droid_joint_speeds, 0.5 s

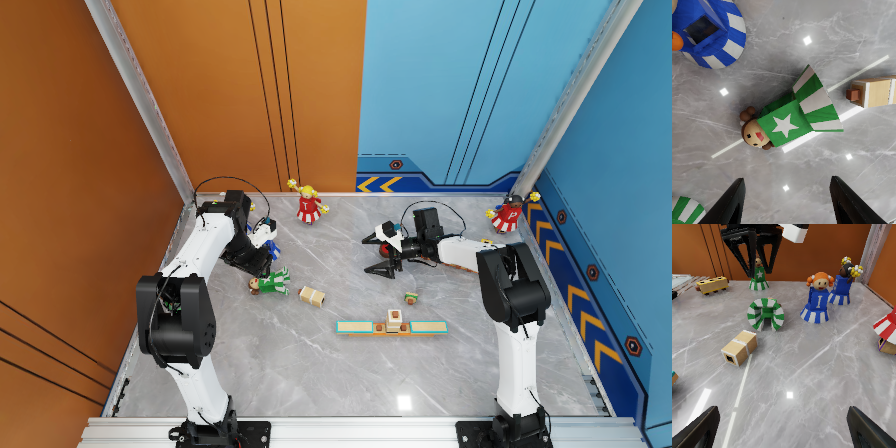R joints 15 126 82 -3 -69 -46, 424 -25 98, -2 97 -26, 100 2 1, 93. L joints -2 105 89 -68 9 26, 363 269 118, 8 -15 -99, -49 -87 9, 61. Camera -122 63 883, 64 0 -77, 0 -100 0

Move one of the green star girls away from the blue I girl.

[0.00, 0.00, 0.00, 0.00, 0.00, 0.00, 0.00, 0.10, 0.09, 0.06, -0.07, 0.17, -0.58, 0.34]
